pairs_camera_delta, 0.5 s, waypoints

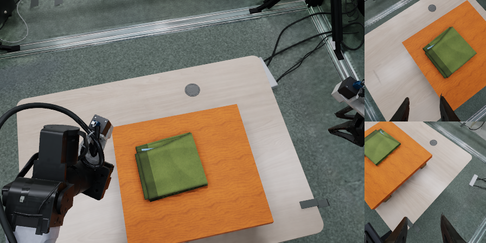R 344 3 863, -57 3 82, 54 -74 39, 41. L -168 92 808, 22 -8 97, 92 35 -18, 37. Camera 1064, 0 -45 -89

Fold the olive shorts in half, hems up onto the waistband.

done
